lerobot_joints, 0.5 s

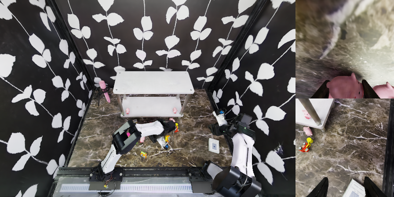R joints -34 61 51 -53 -30 -43, 251 -372 180, 62 18 -77, 27 -96 -1, 58. L joints -59 123 88 -58 -18 78, 240 5 19, 21 21 -96, -68 73 1, 50. Camera -110 60 906, 63 -1 -78, 0 -100 1
{"right_j1.pos": -34.4, "right_j2.pos": 60.5, "right_j3.pos": 51.2, "right_j4.pos": -53.0, "right_j5.pos": -29.7, "right_j6.pos": -42.6, "right_grip.pos": 63, "left_j1.pos": -59.2, "left_j2.pos": 122.8, "left_j3.pos": 87.6, "left_j4.pos": -58.4, "left_j5.pos": -17.7, "left_j6.pos": 78.2, "left_grip.pos": 54}

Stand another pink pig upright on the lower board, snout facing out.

{"right_j1.pos": -34.4, "right_j2.pos": 60.5, "right_j3.pos": 51.2, "right_j4.pos": -53.0, "right_j5.pos": -29.7, "right_j6.pos": -42.6, "right_grip.pos": 64, "left_j1.pos": -59.2, "left_j2.pos": 122.8, "left_j3.pos": 87.6, "left_j4.pos": -58.4, "left_j5.pos": -17.7, "left_j6.pos": 78.2, "left_grip.pos": 43}
